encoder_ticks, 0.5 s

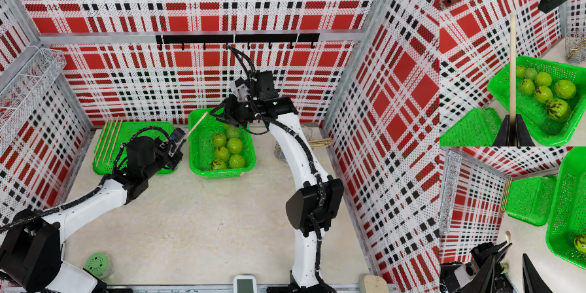R joints 16 115 126 -50 -42 35, 463 -58 350, 36 81 -46, 22 -56 -80, 30. L joints -29 88 59 16 2 24, 425 60 268, 83 -51 -24, -56 -73 -39, 6. Camera -125 -70 903, 64 0 -77, -1 -100 -1
2228,3355,3477,1476,1565,2446,30,1715,3045,2718,2228,2072,2325,6

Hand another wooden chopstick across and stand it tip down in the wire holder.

2257,3372,3462,1531,1593,2473,30,1713,3048,2719,2218,2069,2323,0
